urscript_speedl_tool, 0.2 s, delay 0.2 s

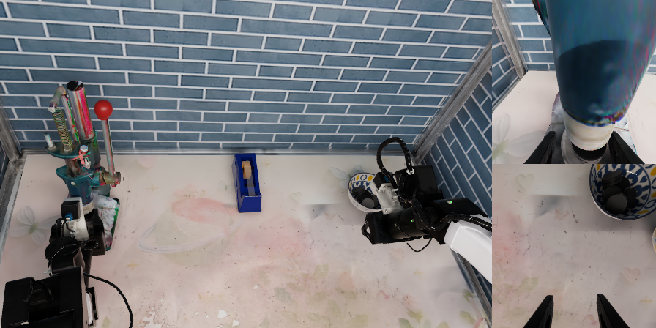R 407 758 466, -9 91 40, 98 0 20, 44. L -249 818 480, -17 19 97, 99 0 17, 54. Camera 888, 11 77 63, 99 -14 0

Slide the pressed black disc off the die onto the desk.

speedl(in_tool([0.000, 0.000, 0.000, 0.00, 0.00, 0.00]), a=5) # right
rq_move(141) # right
speedl(in_tool([-0.003, -0.002, 0.000, 0.01, -0.02, 0.00]), a=5) # left
rq_move(111) # left
